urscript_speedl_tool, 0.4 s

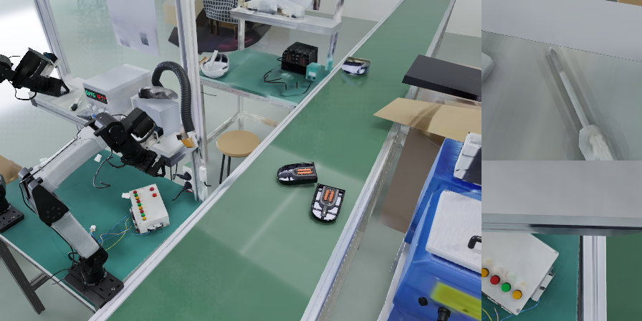R -287 709 886, 23 89 40, 86 1 -52, 95. L -685 597 1229, 22 60 77, 95 5 -30, 50. Camera 1018, 0 60 80, 100 -1 0

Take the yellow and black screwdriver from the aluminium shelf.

speedl(in_tool([0.000, 0.000, 0.000, 0.00, 0.00, 0.00]), a=5) # right
rq_move(0) # right
speedl(in_tool([0.034, -0.002, 0.114, 0.10, -0.10, -0.07]), a=5) # left
rq_move(125) # left
